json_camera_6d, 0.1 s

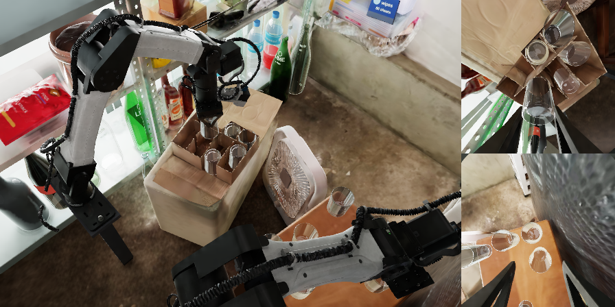R 325 207 717, 49 30 82, 34 80 -50, 71. L -62 -101 1050, 0 56 83, 22 81 -55, 46. Camera 960, 0 -56 -83
{"right": {"position": [0.325, 0.207, 0.717], "rotation": [0.801, -0.523, -0.291, 0.338, 0.797, -0.501], "gripper": 0.071}, "left": {"position": [-0.062, -0.101, 1.050], "rotation": [0.975, -0.185, 0.124, 0.223, 0.807, -0.547], "gripper": 0.046}}

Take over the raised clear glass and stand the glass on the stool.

{"right": {"position": [0.294, 0.173, 0.712], "rotation": [0.846, -0.484, -0.225, 0.392, 0.849, -0.353], "gripper": 0.075}, "left": {"position": [-0.056, -0.119, 0.995], "rotation": [0.967, -0.255, 0.028, 0.215, 0.745, -0.632], "gripper": 0.000}}
